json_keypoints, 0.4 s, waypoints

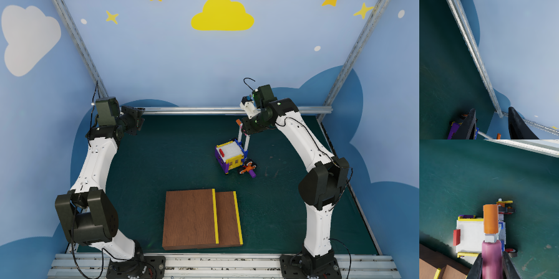R 462 -101 227, 40 34 -85, 40 -90 -17, 24. L 483 311 296, 84 -26 -47, 42 -22 88, 35. Camera -126 36 892, 63 1 -78, 0 -100 -1
{"right": {"points": [414.4, -142.3, 329.2, 453.1, -81.9, 230.5, 470.6, -121.0, 223.1]}, "left": {"points": [381.9, 343.0, 351.3, 494.7, 305.1, 319.8, 471.8, 317.5, 271.2]}}

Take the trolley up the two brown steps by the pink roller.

{"right": {"points": [414.3, -142.4, 329.1, 457.8, -92.4, 228.5, 465.9, -110.4, 225.1]}, "left": {"points": [381.7, 343.0, 351.2, 494.4, 305.1, 319.4, 471.7, 317.4, 271.2]}}
